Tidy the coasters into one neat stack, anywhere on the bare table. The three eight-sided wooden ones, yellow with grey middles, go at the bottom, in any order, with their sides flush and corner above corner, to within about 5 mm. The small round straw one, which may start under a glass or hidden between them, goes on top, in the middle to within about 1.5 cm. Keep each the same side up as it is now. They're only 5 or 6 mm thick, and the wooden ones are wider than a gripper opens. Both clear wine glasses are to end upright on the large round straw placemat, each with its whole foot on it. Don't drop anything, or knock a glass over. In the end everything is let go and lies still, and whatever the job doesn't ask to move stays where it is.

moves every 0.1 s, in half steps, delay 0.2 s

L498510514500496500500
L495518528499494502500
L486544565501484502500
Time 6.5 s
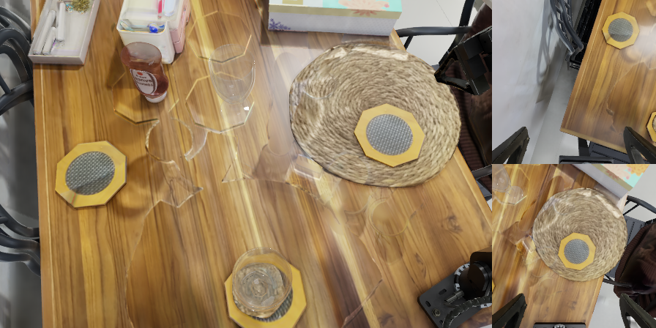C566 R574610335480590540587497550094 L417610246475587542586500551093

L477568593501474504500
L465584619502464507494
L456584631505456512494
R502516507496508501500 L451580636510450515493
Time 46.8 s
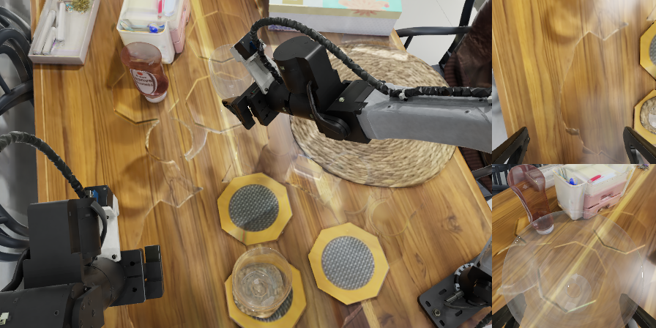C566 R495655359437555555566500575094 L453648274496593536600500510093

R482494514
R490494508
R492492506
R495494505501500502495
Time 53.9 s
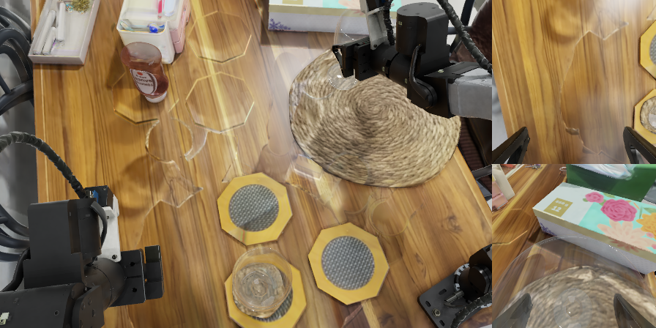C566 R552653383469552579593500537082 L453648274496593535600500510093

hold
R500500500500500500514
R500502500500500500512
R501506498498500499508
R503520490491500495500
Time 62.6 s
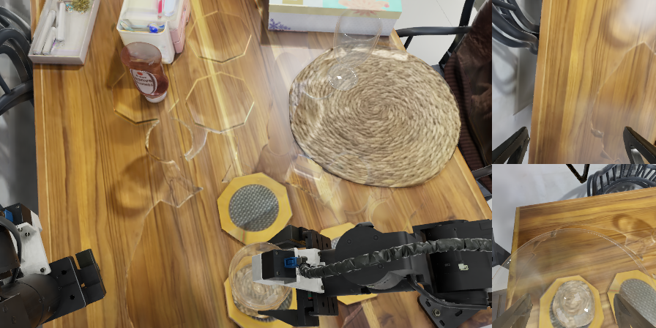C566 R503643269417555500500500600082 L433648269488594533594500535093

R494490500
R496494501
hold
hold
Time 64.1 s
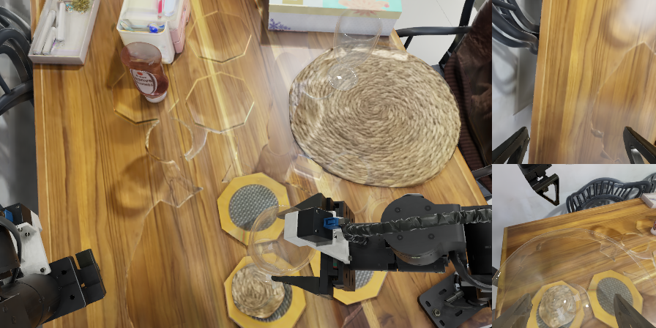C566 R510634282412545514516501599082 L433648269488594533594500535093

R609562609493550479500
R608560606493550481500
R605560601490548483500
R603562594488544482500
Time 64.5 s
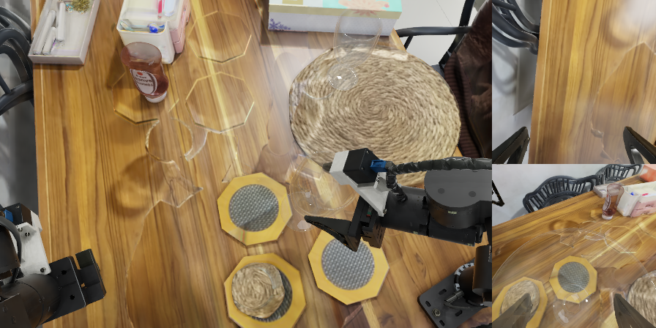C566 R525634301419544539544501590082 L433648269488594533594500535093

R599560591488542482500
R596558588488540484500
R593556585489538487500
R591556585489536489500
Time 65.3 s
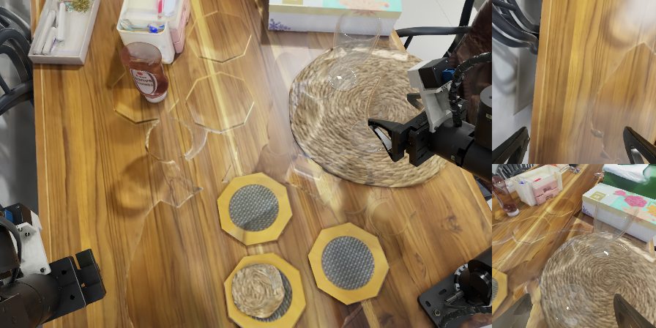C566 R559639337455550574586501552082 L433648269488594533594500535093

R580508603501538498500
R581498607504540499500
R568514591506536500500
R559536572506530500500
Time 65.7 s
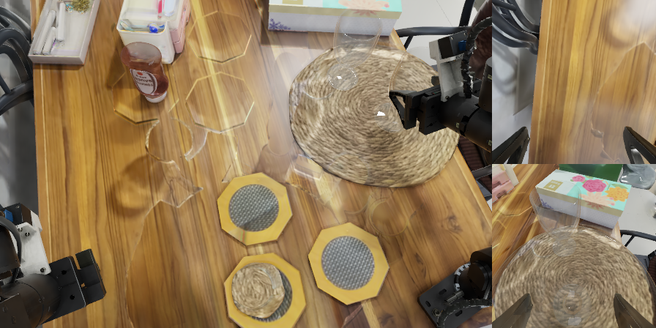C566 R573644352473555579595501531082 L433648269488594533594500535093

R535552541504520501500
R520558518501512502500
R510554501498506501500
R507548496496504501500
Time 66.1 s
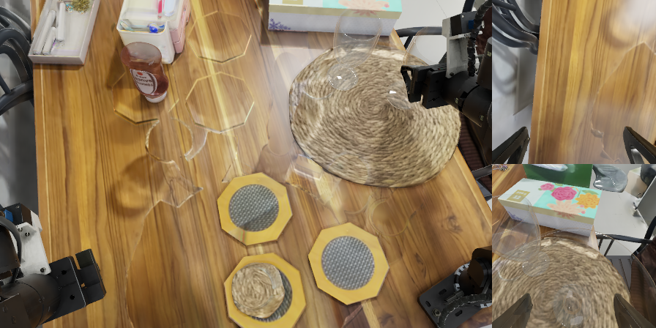C566 R581647363485552584598499518082 L433648269488594533594500535093

R507538496496504501500
R508536494496504501500
R509538490494504500500
R509540488492504500500
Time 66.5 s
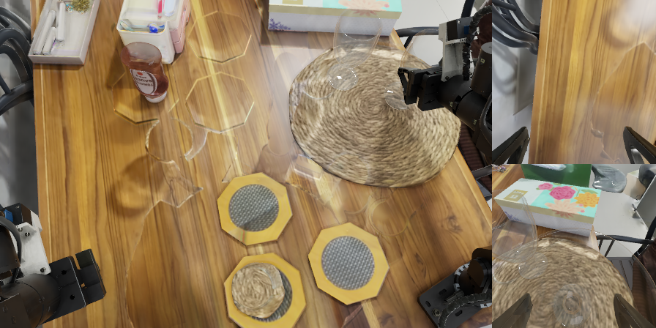C566 R580650365485550585598500518082 L433648269488594533594500535093

R509540488490504499500
R509540488490504499500
R509540488490504499500
R508536488490504499500
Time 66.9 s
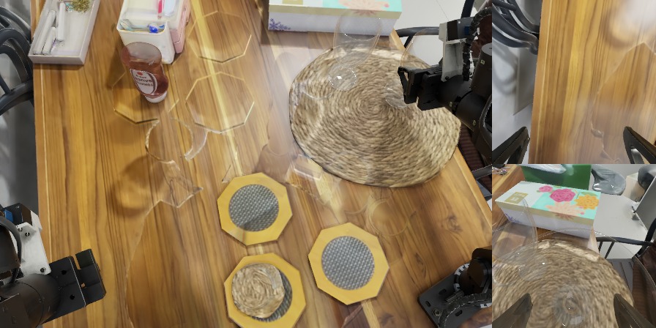C566 R580650365485548586598500518082 L433648269488594533594500535093

R506522491492504500500
R503508497
hold
hold
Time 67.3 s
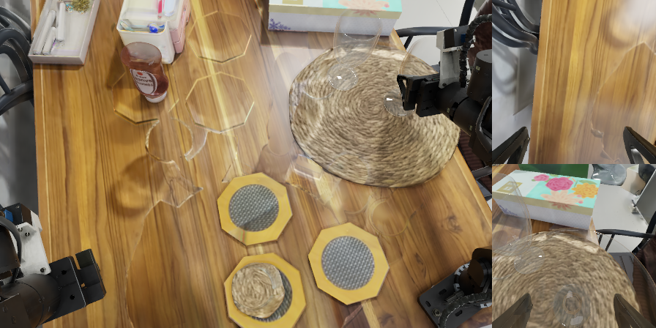C566 R581654363486552584599500516082 L433648269488594533594500535093

hold
hold
hold
hold
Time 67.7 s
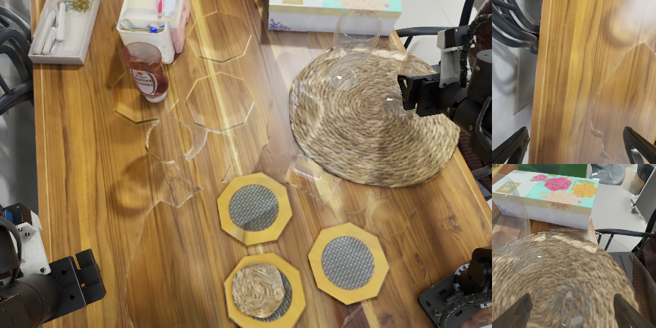C566 R582654363487552584599500516082 L433648269488594533594500535093

hold
hold
hold
hold
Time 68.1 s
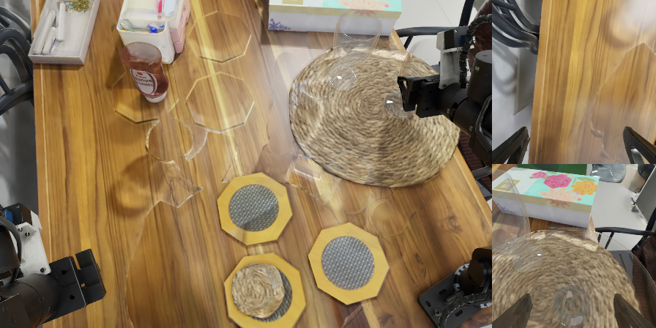C566 R582655363487553584599500516082 L433648269488594533594500535093

R499498502502498501514
R499498502502498501512
R498500499500498500509
R500510494
R501516490492500498500
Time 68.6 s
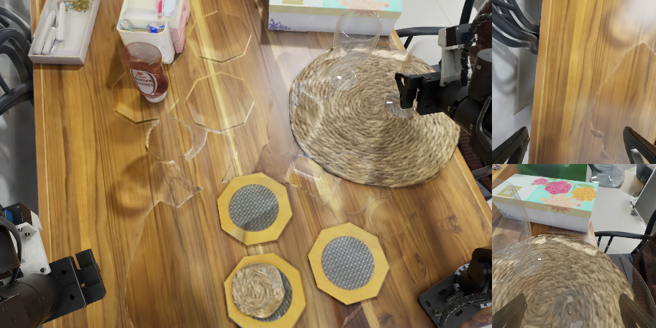C566 R582653364486550586599500516093 L433648269488594533594500535093

R501516490492500498500
R503512480492500498500
R505504468494498498500
R510490441
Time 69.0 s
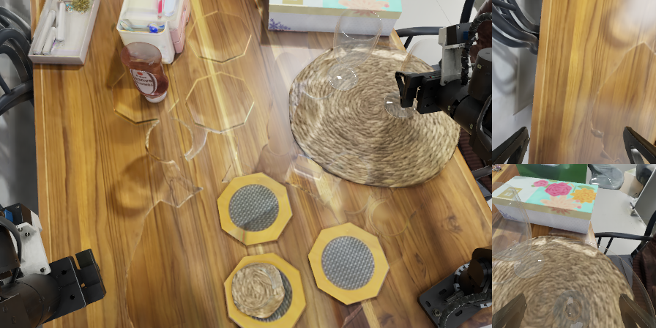C566 R582653364486550585599500516093 L433648269488594533594500535093

R514486412
R516492388488498497500
R515500378481498495500
R493536374457488482495 L514506502499496498500
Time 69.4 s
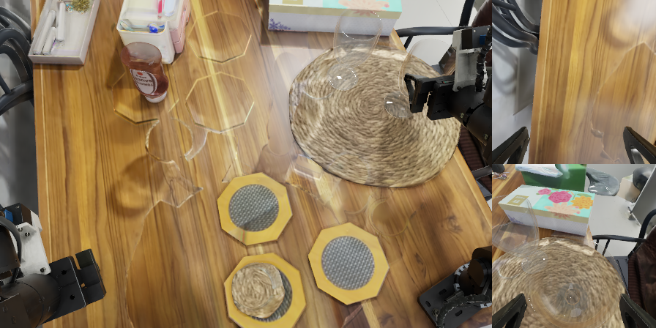C566 R583645357486546588599500515093 L433648269488594533594500535093

R472570374434478468495 L531512502497492495500
R455588382420468459490 L571526507491478487492
R458594387415464454490 L607542511486466484492
R465594387415462454490 L632558509479454480487
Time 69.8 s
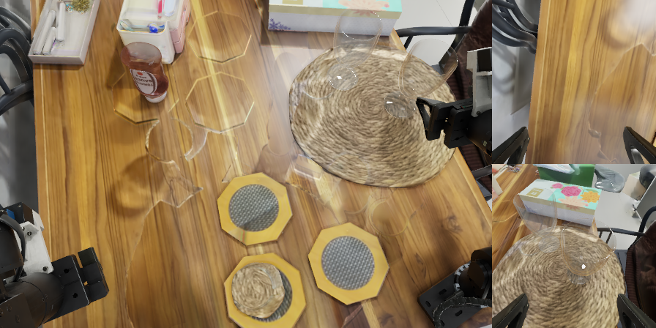C566 R580640340481554582597498524087 L435648269488594533593499537091

R467586385418458457490 L636564504475444479491
R467576385423454462490 L634562501474436482487
R466566383425450469490 L633554505475432485491
R460560381424446475490 L634550510476430489487
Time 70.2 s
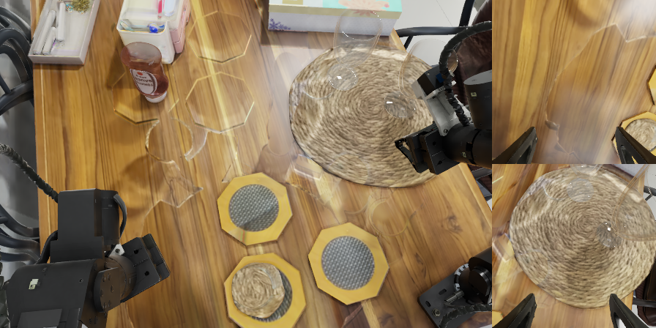C566 R571650327480584551589493546072 L458656273495597522587493549075

R457552383426444482490 L633550507474428489491
R457548385427444488490 L612560501477436492492
R457546383427444495490 L589568491479446494500
R463536392434450499490 L552564483484460498500
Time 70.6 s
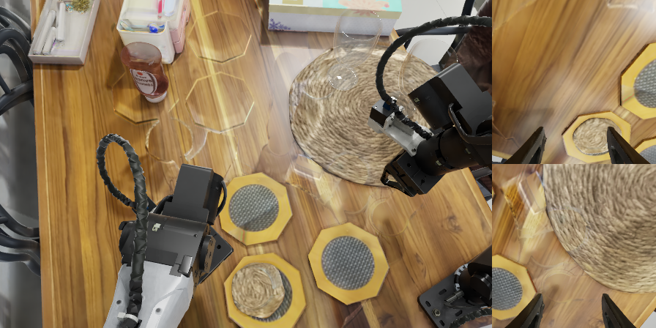C566 R563658314483597515573503568057 L482665277498599511570494571060

R468528404441456503490 L528554489490474497500
R482516422453466504490 L512538493496484499500
R490508437464474503490 L505532489496490501500
R499502452475482501493 L502526484493494502500
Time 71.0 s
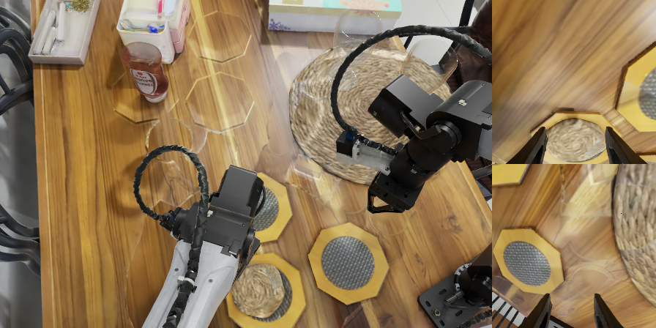C566 R556664303483597484556523580042 L491673277499600505557497582058

R503500459480488499500 L501522482493498502500
R508500465483492495500 L499518479491498502500
R511502468483494493500 L500518477491500502500
R513502468485494494500 L500516477491500502500
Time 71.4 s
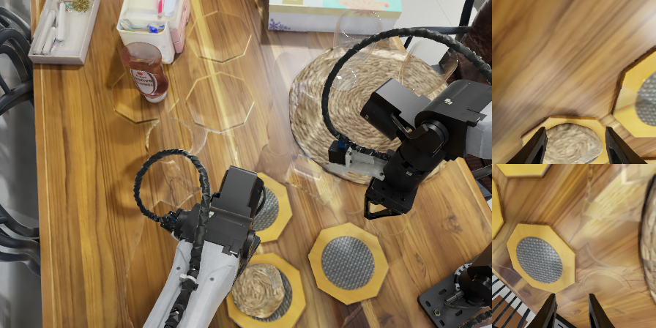C566 R553665300481595477550530581034 L492675279499600506554495584058

R513504468486494492500 L500516477491500504500
R512502472488496492500 L499514479493500502500
R510502480489496495500 L500510485493500502500
R508502488493498496500 L497506489
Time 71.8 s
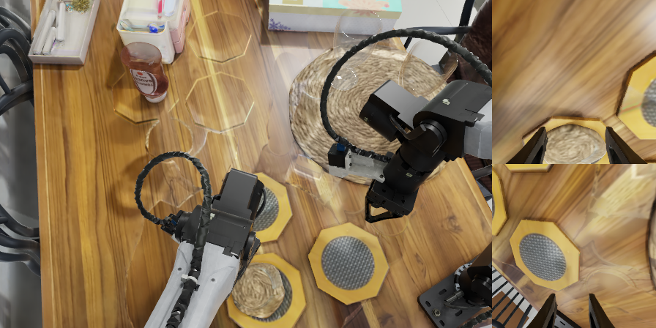C566 R554665298482595473549532581034 L492676277499600504554497584058

R504500495 L499500496
hold
hold
hold
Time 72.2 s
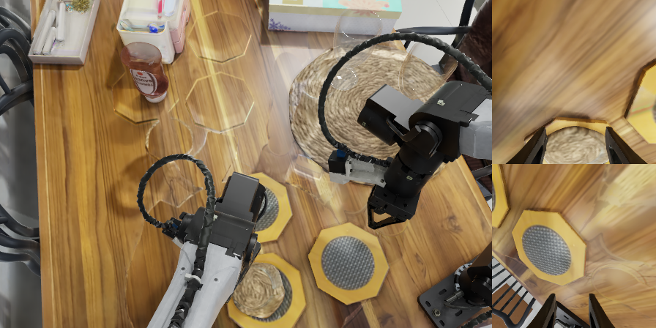C566 R555665296485594469548535581034 L492677276498600502554499584058

hold
hold
L501498504
L501498504
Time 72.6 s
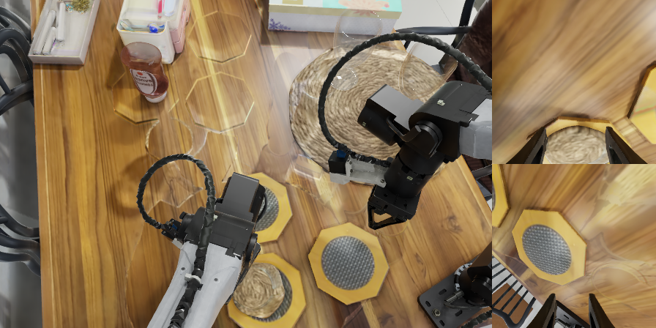C566 R555665296485594469548535581034 L491677275498600501554500584058

L501498504
L501498504
hold
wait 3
L500504500
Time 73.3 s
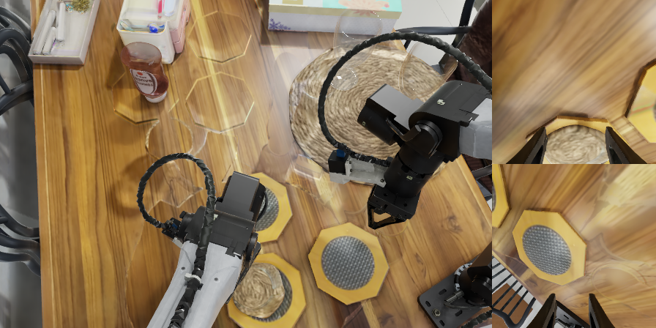C566 R555665296485594469548535581034 L492677276498600502554500584058

L502508501
L504512499
L506516500
L506516502
L506516502
L504514499
L505512495
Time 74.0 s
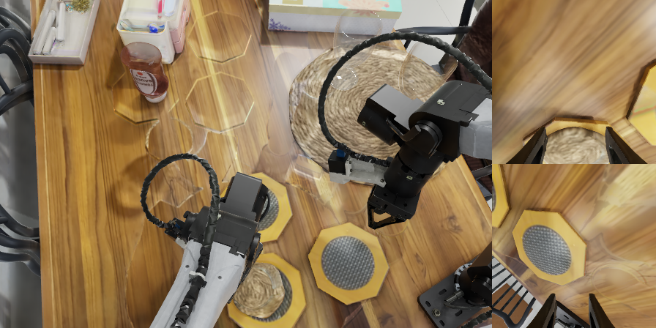C566 R555665296485594469548535581034 L492678276498600501554500584058

L508510492
L509510490
L511508489
L511508489
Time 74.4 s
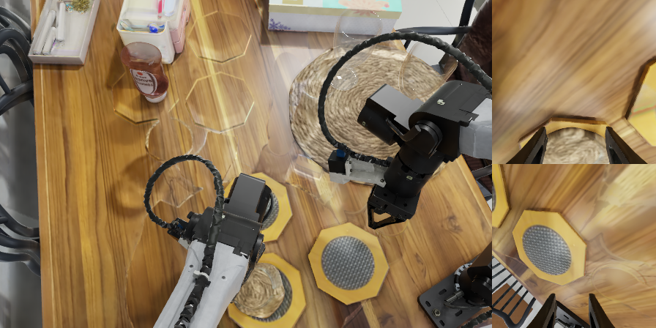C566 R555665296485594469548535581034 L494679276498600502554499584058

L512508487
L510506486
L508506488
L506504491
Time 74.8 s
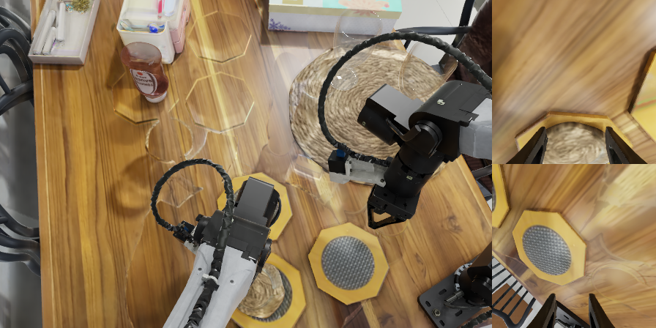C566 R555665296485594469548535581034 L496679274498600501555500584058

L504502495
L504502495
L501502496
L501502496
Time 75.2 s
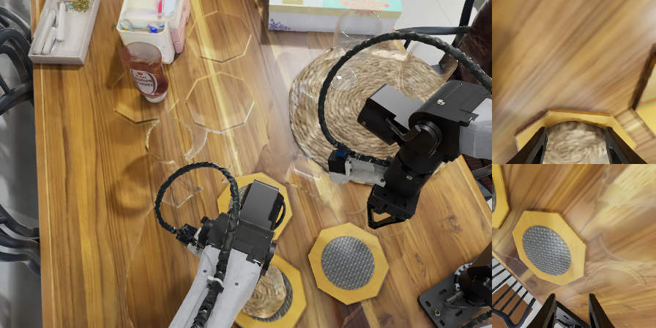C566 R555665296485594469548534581034 L497680273498600501554500584058

L501502496
L501502496
L501502496
hold
hold
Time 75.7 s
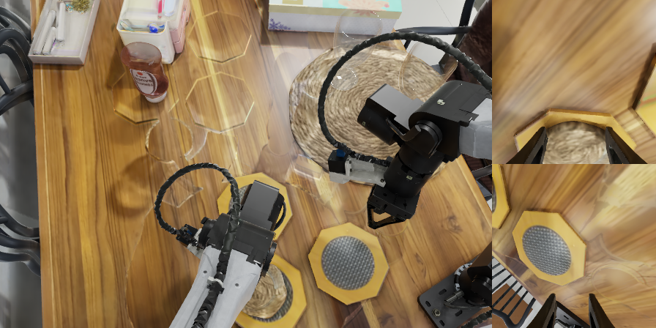C566 R555665296485594469548534581034 L497680273498600501554500584058

hold
hold
hold
hold
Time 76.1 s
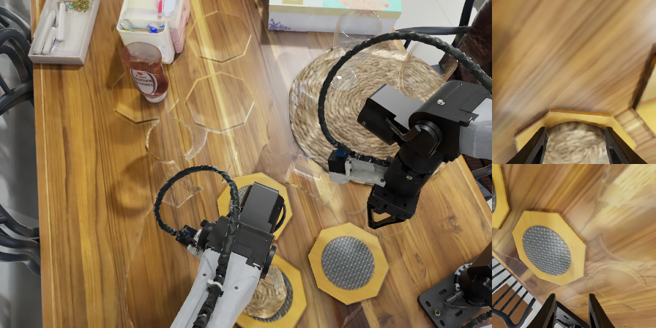C566 R555665296485594469548534581034 L497680273498600502554499584058

L498500499
L494500500
L491500504
L488502505
L488504505
L491508504
L491506504
L491506504
L493506502
L496506501
L498506499
L501506496
L505506495
L506506493
L508506492
L513506491
L513506489
L513506489
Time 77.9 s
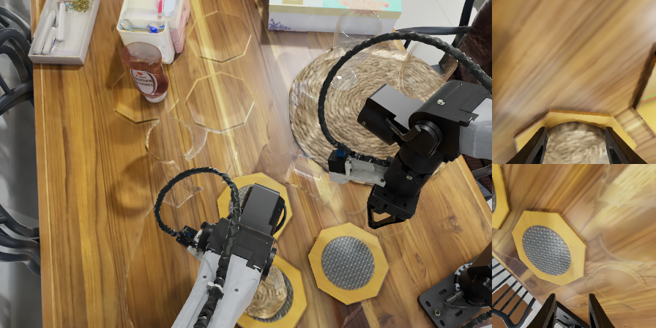C566 R555665296485594469548534581034 L497680273498600503554499584058

L511506491
L508506494
L506506493
L506506493
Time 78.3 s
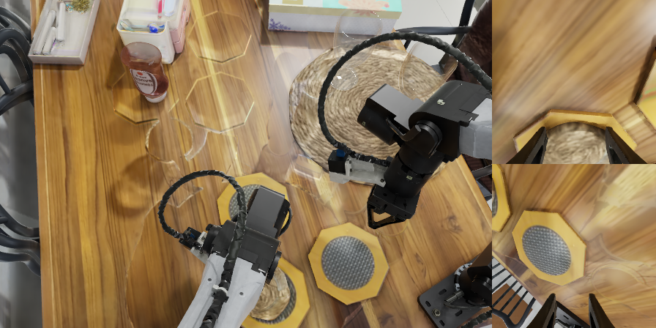C566 R555665296485594469548534581034 L498680273498600503554499584058

L506506493
L504506495
L504506495
L504506495
L504506495
L504506495
L504506495
L504506495
L504506495
L501502496
L501496498
L501496496
L501496496
L501498496
L504498495
L506498493
L511498491
L513496489
L513498489
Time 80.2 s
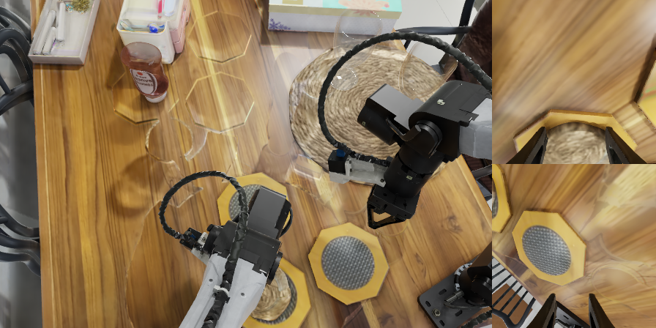C566 R555665296485594469548534581034 L498680272497600503554499584058

L511498489
L509498490
L504498493
L502498494
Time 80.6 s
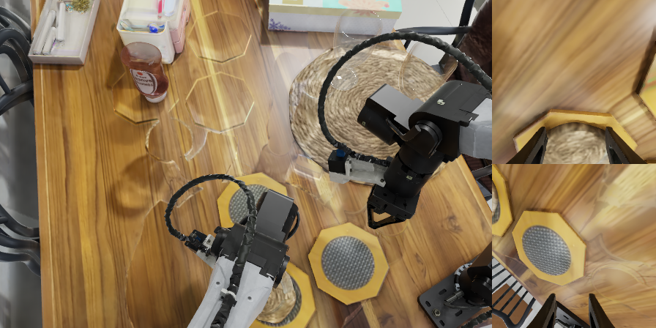C566 R555665296485594469548534581034 L501680271498600503554499584058

L500498494
L499498496
L499498496
L499498496
L499498496
L499498496
L499498496
L499498498
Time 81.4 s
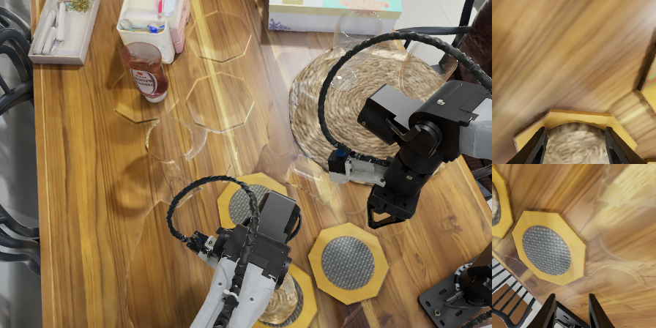C566 R555665296485594469548534581034 L501680271498600503554499584058

L499498498
L499498498
L498498499
L496500501
L493502502
L486502505
L481502509
L476502512
L473502515
L472502517
L473502522
L478492521
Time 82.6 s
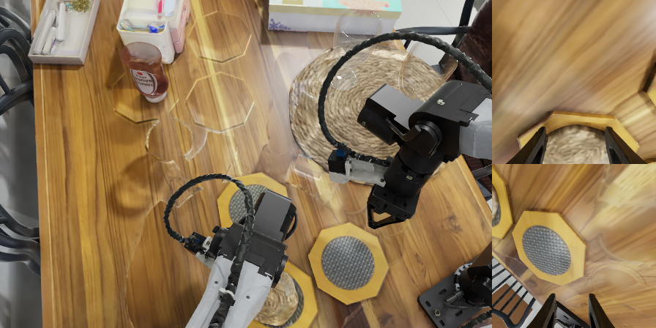C566 R555665296485594469548534581034 L500680270499600500554500584058

L480482521505500504500
L489460524508500502500
L496440528513500499500
L534438522522500494492
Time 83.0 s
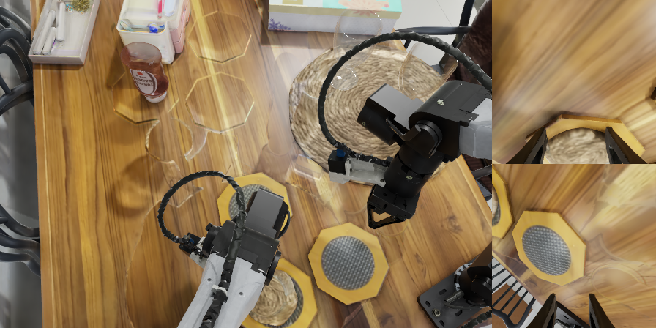C566 R555665296485594469548534581034 L498679269499600498554503584058

L570442509530498489492
L602448499537498485490
L619460497540494482494
L617468503543490479490
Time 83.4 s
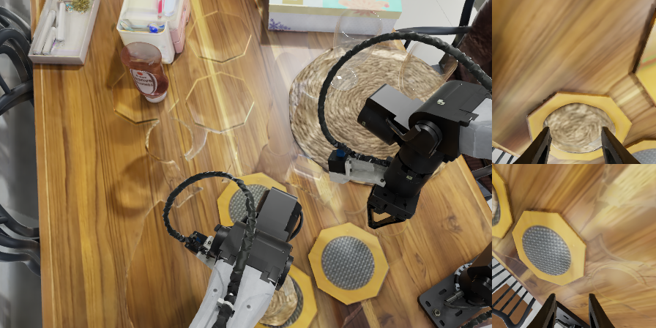C566 R555665296485594469548534581034 L504673268501600502555498583049

L619468514546486477493
L608464523546484477492
L600462529546484477495
L571462536539484479500
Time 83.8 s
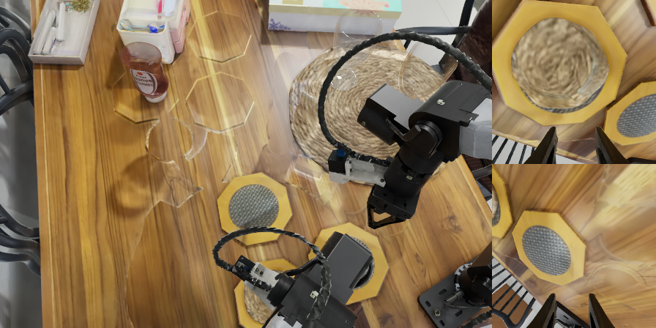C566 R555665296485594469548534581034 L523672260508599513557485581038

L552464539534486482500
L530464543528488487500
L518466542524490490500
L512468541521492491500
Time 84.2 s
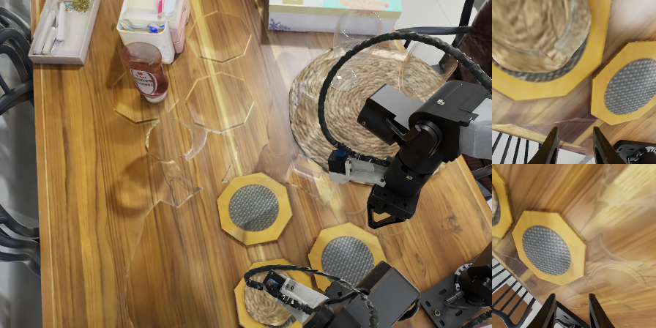C566 R555665296485594469548534581034 L533671259512597522553475581034

L513470537521494491500
L513468537521494491500
L513470537521496491500
L511472530517496492500
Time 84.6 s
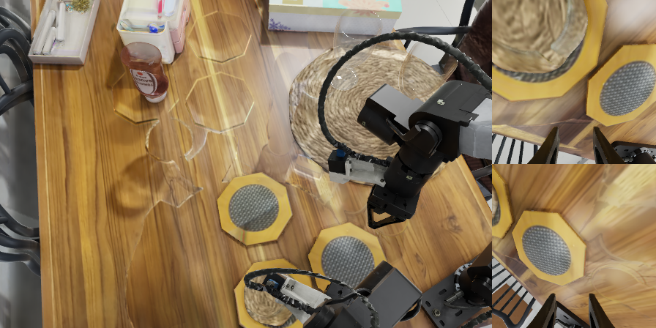C566 R555665296485594469548534581034 L534670260512596525551473581034

L508480523512498495500
L505490514507498498500
L502494507
L501496504
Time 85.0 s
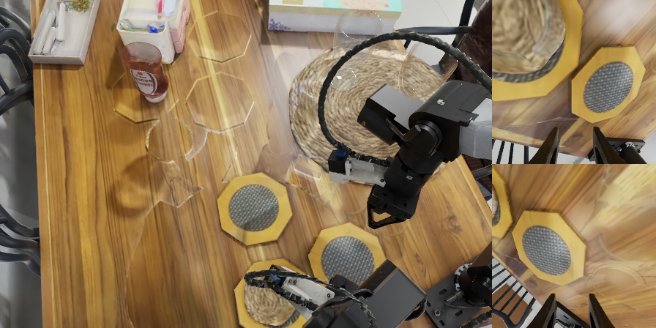C566 R555665296485594469548534581034 L535667263515594532549465580034

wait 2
R501512498 L504508501
R499520498 L503518503
R499536496 L505534505
R500550492 L503550503
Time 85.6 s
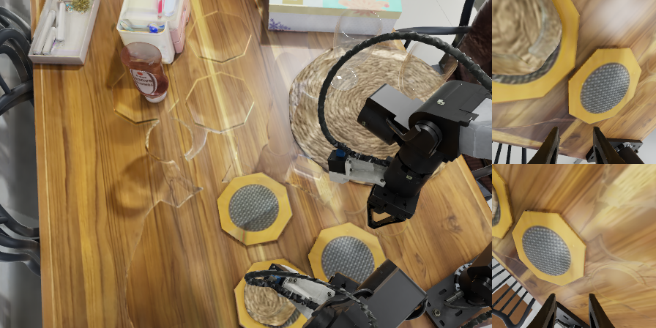C566 R555665296484594470548534581034 L535667264515593533549464580034

R499554489 L498566499
R496550493 L497576497493502504500
R495540496 L495570496493502504500
R496532501 L497558497495502505500
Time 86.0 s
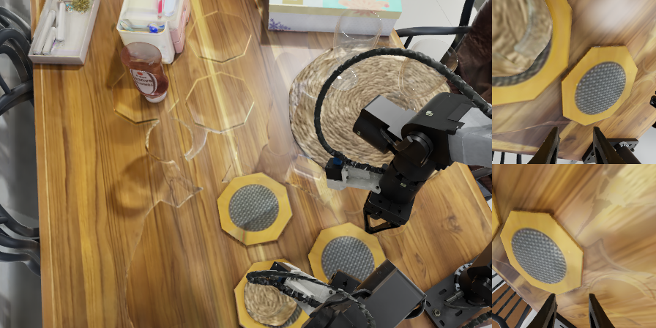C566 R555671295486594468548535581034 L537669266517592535548461579034

R496526499 L495550495495502503500
R499524498 L495550495493502504500
R502524494 L492554492492502506500
R502524494 L492554492492502506500
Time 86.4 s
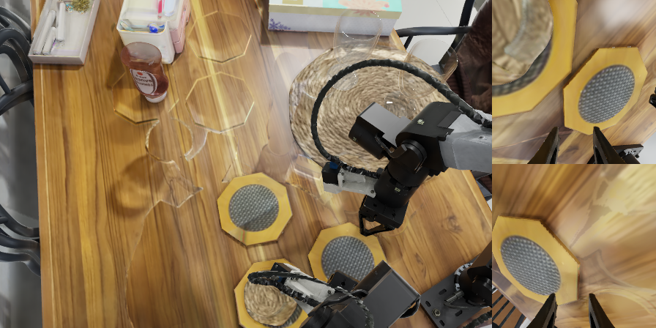C566 R554675295485594470548534581034 L537673266518592536548460578034

R502524492 L490550491492502506500
R502520492 L490548491492502506500
R502516492 L490546491492502506500
R502514494 L489544489492502506500
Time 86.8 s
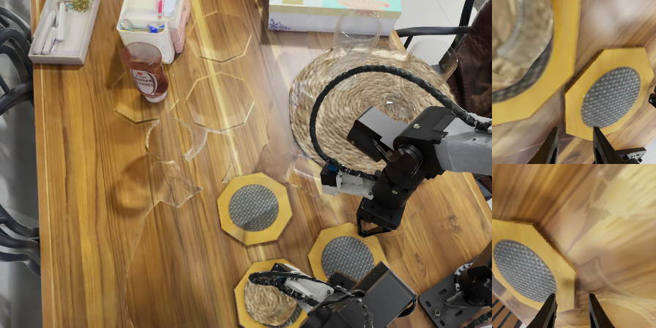C566 R554678295484594470548534581034 L538676267518592536547460578034

R504512493 L487542488492500506500
R505510491 L487540488492502508500
R505510491 L487538488492502508500
R505510491 L487538488490502508500
